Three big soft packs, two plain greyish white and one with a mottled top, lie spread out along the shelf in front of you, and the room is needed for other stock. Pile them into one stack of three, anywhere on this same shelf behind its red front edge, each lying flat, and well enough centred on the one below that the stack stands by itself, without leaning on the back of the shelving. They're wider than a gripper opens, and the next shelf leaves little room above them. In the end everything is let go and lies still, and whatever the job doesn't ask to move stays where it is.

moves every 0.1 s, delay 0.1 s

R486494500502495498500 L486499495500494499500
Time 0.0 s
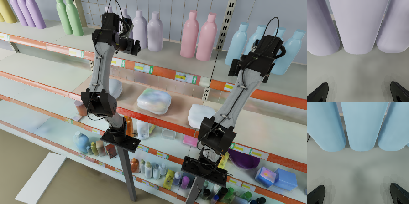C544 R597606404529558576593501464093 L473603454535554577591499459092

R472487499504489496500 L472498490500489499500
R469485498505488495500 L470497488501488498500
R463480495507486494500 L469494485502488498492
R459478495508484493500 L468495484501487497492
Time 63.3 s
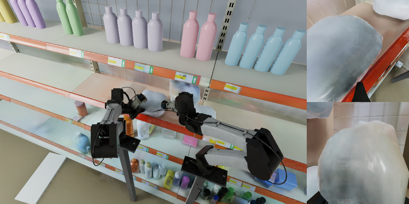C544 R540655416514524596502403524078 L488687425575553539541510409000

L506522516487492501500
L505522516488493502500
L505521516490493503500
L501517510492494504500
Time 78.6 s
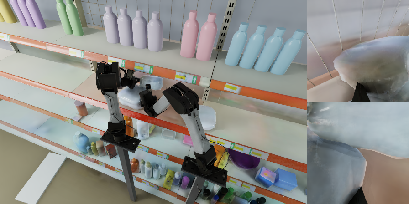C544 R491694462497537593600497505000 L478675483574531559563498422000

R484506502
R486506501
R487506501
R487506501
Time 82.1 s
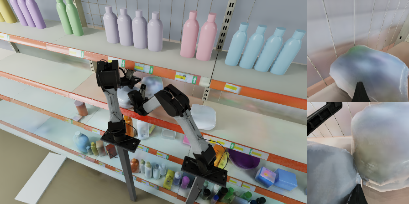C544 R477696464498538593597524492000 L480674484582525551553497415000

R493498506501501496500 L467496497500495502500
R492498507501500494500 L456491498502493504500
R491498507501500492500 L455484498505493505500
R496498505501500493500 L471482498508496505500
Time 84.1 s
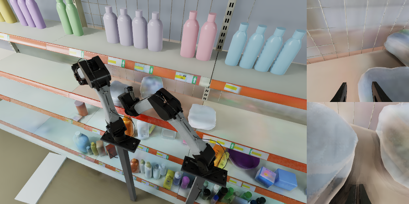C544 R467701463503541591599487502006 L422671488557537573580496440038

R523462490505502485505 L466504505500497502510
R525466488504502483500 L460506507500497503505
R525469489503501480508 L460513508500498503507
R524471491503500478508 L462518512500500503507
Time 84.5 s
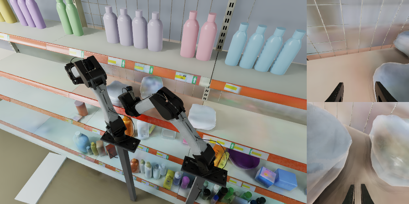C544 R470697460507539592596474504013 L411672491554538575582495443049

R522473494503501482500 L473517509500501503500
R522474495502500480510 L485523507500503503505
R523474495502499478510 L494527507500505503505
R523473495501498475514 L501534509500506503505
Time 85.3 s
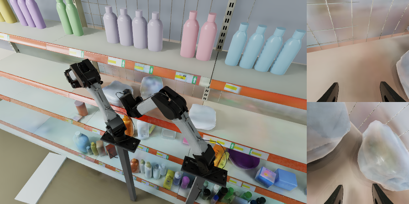C544 R477695456514538592577437514044 L406690499559541570578496437063

R520475496501499479509 L504515502501503502500
R521475495500498477509 L500505500
R523475493500498475514
R524475493499498474510
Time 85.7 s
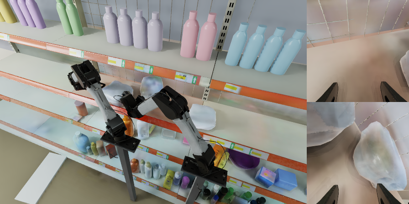C544 R479694454517537591562424519058 L408695500561541568576496435064

R524475493499498473514 L499502499
R524475494499498473509 L499502499
R523476494499498474513 L500502499
R522479493498498475510 L500502499
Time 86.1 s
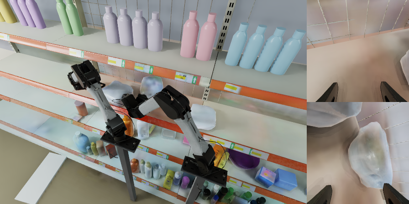C544 R483692453521535591541412525076 L408695500560541568576497435064

R521480494498499478505 L500502499
R521483493498499479510 L500502499
R521482493498499480509 L500502499
R520483493498499481505 L500503499
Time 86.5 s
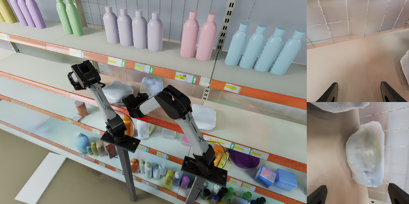C544 R485691451524535591522407529089 L408695500560541568576497435064

R518485495499500485500 L500502498
R515484496501501490500 L500502499
R514484497501502494500 L500502499
R514484497502502495500 L500502499
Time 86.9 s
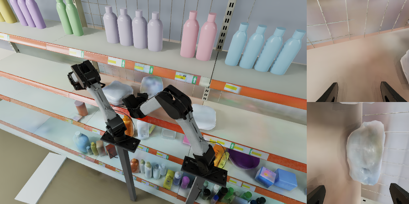C544 R486691451525534590511406532092 L408695500560541568575498434064

R514485497502502496500 L500502499
R514485497502502496500 L500502499
R513485497502502497500 L500502499
R513485497502503497500
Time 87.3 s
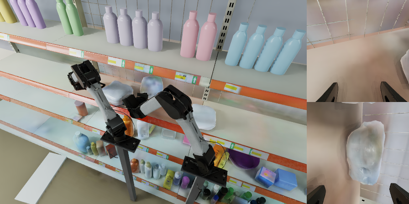C544 R487691450525534591510406533092 L408695500561541568575498434064

R513485497502503497500
R513485497502503497500
R513485498502502497500
R513485498502502497500
R513485497502503498500
R513485497502503498500
R512489503501501498500
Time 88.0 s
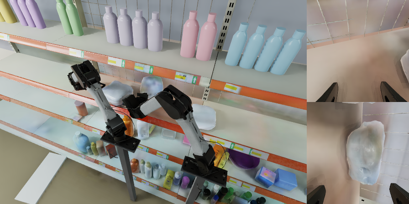C544 R487690450525534591509406533092 L408695500561541568575498434064

R512493508501499498500
R511493508
R516498509500499496500
R520500510500499496500
R521502510500499495500
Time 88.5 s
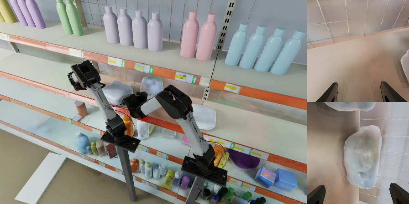C544 R485689452521532592510405531092 L408695500561541568575498434064

R521504509499499494500
R520504507499499495500
R521504507499499495500
R521505507499499495500
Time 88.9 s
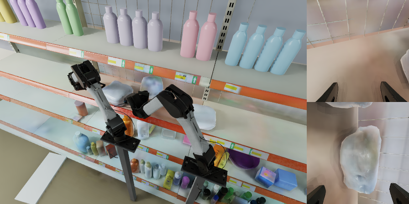C544 R487690455519531593509405530092 L408695500561541568575498434064

R520504506499500495500
R518504504499501495500
R516503501499501495500
R515503501499502496500
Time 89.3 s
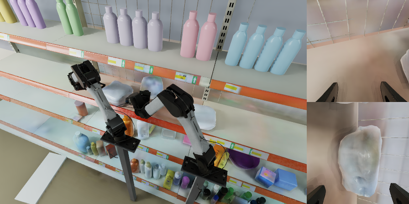C544 R489690457517531594508405530092 L408695500561541568575498434064

R516503500499502496500
R516503501499502496500
R516503501499502496500
R516503501499503496500
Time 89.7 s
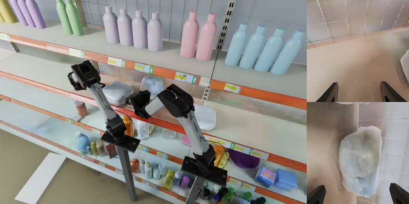C544 R489690457516531594507405530092 L408695500561541568575498434064

R516502501499503496500
R516502501499503497500
R516502501499503497500
R516502501499503496500
R516502501499503497500
R516502501499503497500
R521506505499503496500
R525511510499504496500
R528514515499504495500
R529517516498504494500
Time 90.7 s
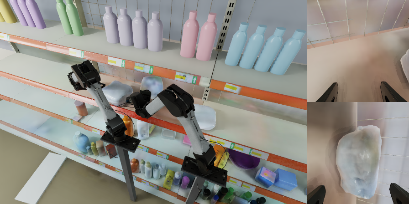C544 R490691459517530594508405529092 L408695500561541568575498434064

R526513520498504494500
R523508523498504495500
R521508521498504496500
R520508518498504496500
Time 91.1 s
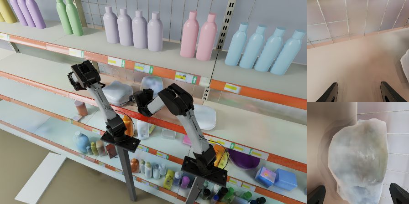C544 R494692464520530593508404529092 L408695500561541568575498434064

R517508516497503495500
R517508515497503495500
R517508513498503496500
R517508512498503496500
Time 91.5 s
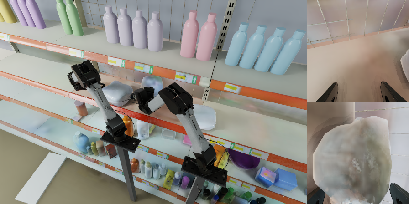C544 R495692468521530593507405529092 L408695500561541568575498434064

R518508513498503497500
R520508515498504497500
R522507516498504497500
R523507516498504497500
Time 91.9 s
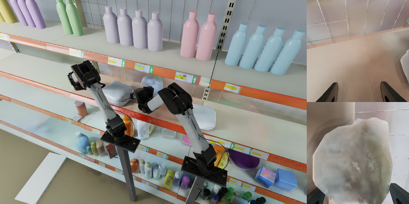C544 R495692470521530593507404529092 L408695500561541568575498434064

R524507514498504497500
R524507513498505497500
R525507512498505497500
R525507512498505497500
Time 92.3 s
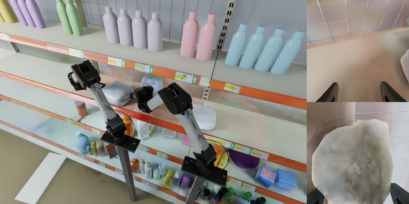C544 R494692471521530593506405529092 L408695500561541568575498434064

R524508511498505498500
R524507511498505498500
R525508511499505498500
R525508511499505498500
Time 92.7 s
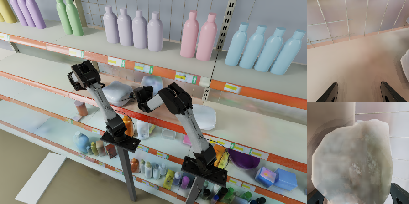C544 R494692471521530593506405530092 L408695500561541568575498434064

R525508511499505498500
R525508511499505498500
R525508511499505498500
R525508511499505498500
R525508511499505498500
R500500500500500500500
hold
R502500501
R505500502
R505500503
R505500502
R508502506
R511504510500503500500
R512503514
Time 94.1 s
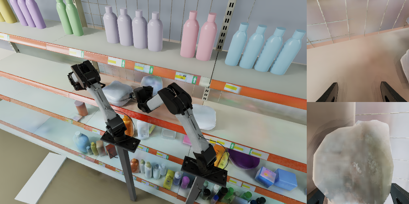C544 R494692471520530593506405530092 L408695500561541568575498434064

R513502516
R516502516500503499500
R518502514500504499500
R519503511500504498500
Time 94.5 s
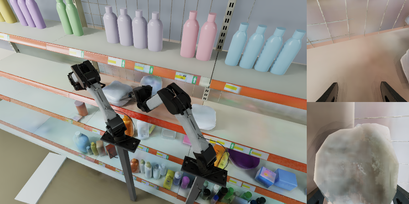C544 R492692473519530594507405529092 L408695500561541568575498434064

R518502507500504498460
R517501504500504498460
R517498503500505498460
R517497504500505498460
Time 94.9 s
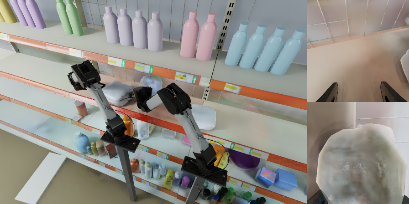C544 R492693473518530593507405530079 L408695500561541568575498434064

R517497504500505498460
R516496501500505498460
R514495499500504498490
R514495498500504498490
R514495498500504498490
R514495498500504498490
R514495498500504498490
R514495498500504498490
R514495498500504498490
R513496498500504498490
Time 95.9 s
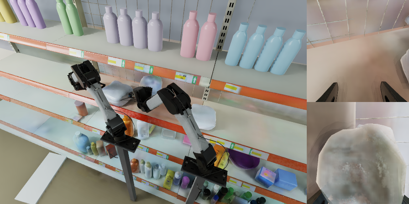C544 R492693473518531593507405530079 L408695500561541568575498434064

R512496500501504498490
R510496501501504498490
R510496501501503498490
R509496501501503498490
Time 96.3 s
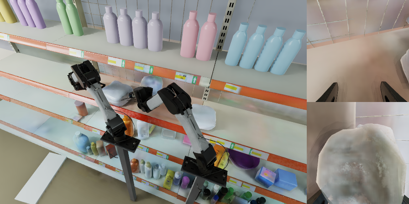C544 R493693472519531593507405530079 L408695500561541568575498434064

R509496501501503498490
R509496501501503498490
R508496502501503498490
R508496502501503498490
R508496502501503498490
R508496502501503498490
R508496502501502498490
R507496502
R507496502
R507496502
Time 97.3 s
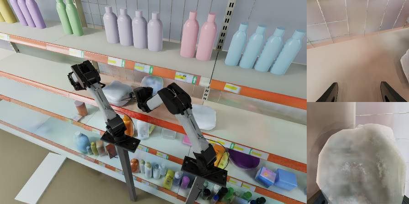C544 R494693472520530593507405530079 L408695500561541568575498434064

R506496502
R506496502
R506496502
R506496502
R506496502
R505496502
R504496502
R504496502
R504497502
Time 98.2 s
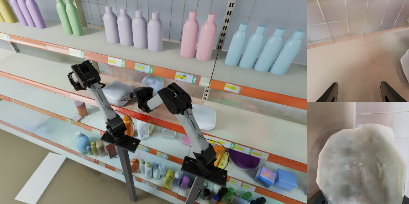C544 R494693472521530593506405530079 L408695500561541568575498434064

R504497502
R503497502
R503497502
R503497502
R503497502
R503496502
R503497502
R503497502
R503497502
R502497502
R503497502
R502484497
R502471493
R501459490502501500490
R496450490505500502490
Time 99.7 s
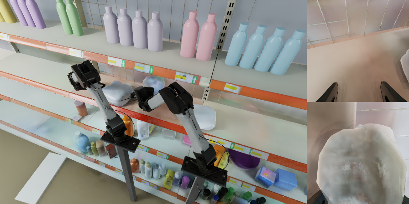C544 R497691470523532592502405533078 L408695500561541568575498434064

R489442488507498505490 L501500495
R485435485509496507490 L502501491
R489435479509495508490 L504500488
R493440473508494508490 L503496488
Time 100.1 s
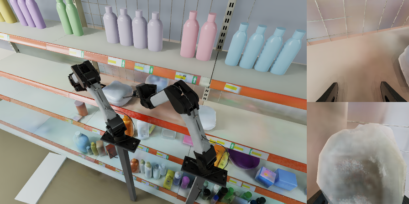C544 R502682467527531591499406533078 L409697498562542567575495434064

R498451468507493508490 L502491488503500502500
R500459466506492507490 L502486490504500503500
R496466473506492508490 L501481494505500504500
R495466474506491508490 L505478496506500505500
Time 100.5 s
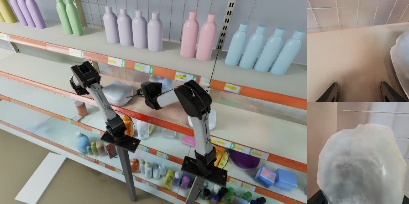C544 R509672457526530592498405531078 L412701493563542565575490434064

R496465472506490509490 L509478496506500505500
R495467474505490509490 L510480496505499504500
R496466475506490510490 L516482496504499503500
R498468473505490509490 L525483495502499502500
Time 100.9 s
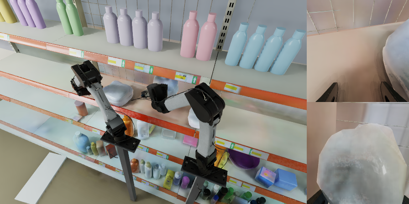C544 R516667448523529593497405530078 L414700491561542567575495434064

R495474477505490508490 L525484496
R496474478505490508490 L530485496
R499477477504489508490 L533487495
R495479482504490508490 L527488495
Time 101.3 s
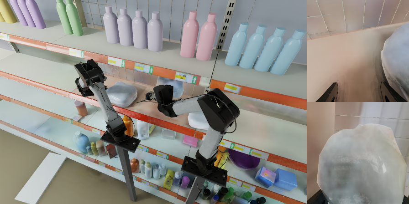C544 R522663439520528594496404529078 L423699488561541568575498434064

R497479484504490509490 L531488494
R500482482503490508490 L532489494499498501500
R497485485503491507490 L527489495
R497483486504491508490 L530490495497499501500
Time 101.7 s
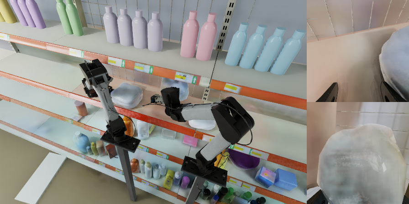C544 R529661432517528595496404529078 L434698485561541567574498433064

R499484485503490508490 L531491494498498502500
R497486488503490508490 L525491495
R498484488504490508490 L528492495
R498485486503489507490 L530492495499497501500
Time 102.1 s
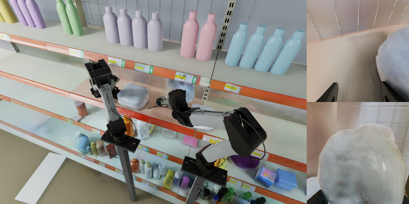C544 R535660427515528595496404529078 L444697483562543566574497433064

R495487488503490507490 L525493495499497501500
R496485488504490508490 L528493494498497500500
R498485486503489507490 L529493495499496501500
R496486488503489507490 L525493496499497501500
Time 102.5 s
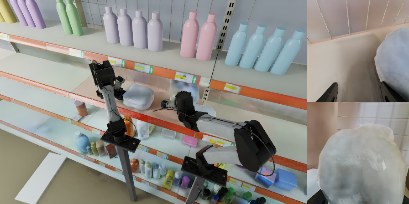C544 R541660421513528595496404529078 L454697480561544566574498432064

R496483489504489508490 L527494495498497501500
R497484487503488507490 L529493495499496501500
R494487489503488507490 L524493496500496501500
R486485496504489507490 L526493495499496500500
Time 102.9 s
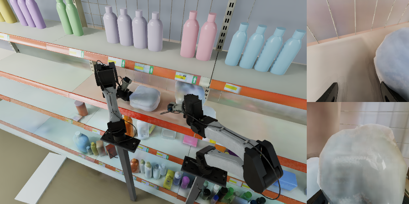C544 R548659415512529595496405530078 L465697477562545564573498432064

R479485502504489507490 L528494495499495501500
R478488502503490506490 L524493497500496501500
R480488502503491506490 L525493496500495500500
R481488502503491506490 L527493497500494501500
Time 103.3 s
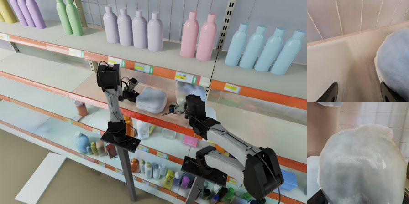C544 R549659414510528595496404529078 L475697474562547563572497431064

R480487502503491507490 L521493498500495501500
R480487502503492507490 L519493499501495500500
R481486502503492507490 L518492500502494500500
R481486503504492507490 L515488497502497500496
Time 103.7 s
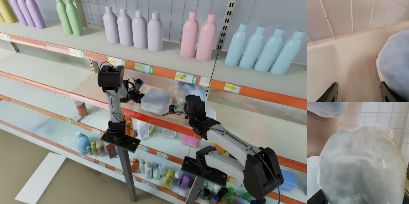C544 R549659414509529595495404529078 L484697471561548563573497431064

R481486503504492507490 L506483496502498499500
R481485503504492507490 L487474496504501499487
R481485503504492507490 L476468495505505498488
R481485503504492507490 L480470499507505499494
